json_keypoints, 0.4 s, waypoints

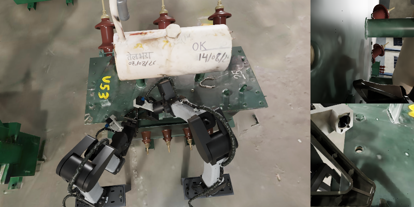R 342 39 13, -1 87 -49, 99 -4 -10, 40. L 335 55 21, 90 -37 -22, 20 -8 98, 77. Camera 58 -22 803, 38 -2 -92, -10 -100 -1
{"right": {"points": [343.8, -65.2, 72.4, 312.4, 40.6, 16.6, 372.2, 38.0, 10.4]}, "left": {"points": [226.7, 99.3, 47.4, 344.7, 50.6, 68.3, 325.1, 58.6, -26.2]}}

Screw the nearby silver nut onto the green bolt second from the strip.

{"right": {"points": [345.6, -64.1, 74.4, 331.0, 42.4, 20.2, 350.9, 42.4, 18.5]}, "left": {"points": [227.2, 99.3, 48.8, 344.7, 49.5, 70.1, 325.6, 57.4, -24.0]}}
